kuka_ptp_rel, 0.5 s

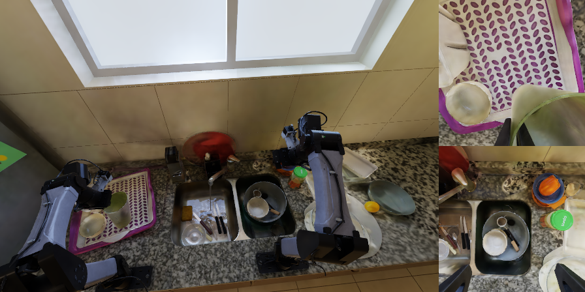R joints -12 77 99 -84 -5 -12, 278 -353 305, 46 1 -89, 2 -100 0, 92. L joints 20 74 67 -69 4 23, 244 388 167, 24 2 -97, -6 -100 -3, 7. Camera -122 -64 839, 69 -5 -72, -9 -100 -2

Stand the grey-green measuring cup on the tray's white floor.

L: PTP_REL {A1 0.75, A2 0.82, A3 -5.97, A4 6.94, A5 -0.10, A6 -0.62}
L: GRIP(0.0)
